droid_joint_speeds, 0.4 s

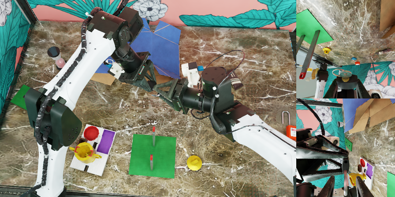R joints 31 90 52 13 -35 74, 328 5 200, 33 88 -35, -13 -32 -94, 33. L joints -25 127 129 -89 35 -95, 353 35 197, -21 -53 -82, 93 -36 0, 30. Camera -3 3 873, 41 5 -91, 6 -100 -2

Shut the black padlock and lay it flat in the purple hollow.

[0.00, 0.00, -0.02, 0.03, -0.01, 0.01, 1.00, 0.00, 0.00, 0.00, 0.00, 0.00, 0.00, 0.84]
